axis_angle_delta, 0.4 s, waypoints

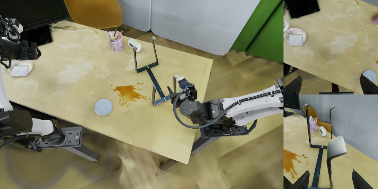R 165 -165 169, 93 30 -22, 34 -93 13, 66. L 279 441 307, 48 -2 -88, -1 -100 1, 92. Camera -234 -3 955, 42 -1 -91, -6 -100 -2

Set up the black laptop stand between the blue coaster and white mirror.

right position: 1.5 0.4 -1.1; rotation: -0.99 0.06 -0.15 2.0; gripper: 6.6
left position: 0.0 0.0 0.0
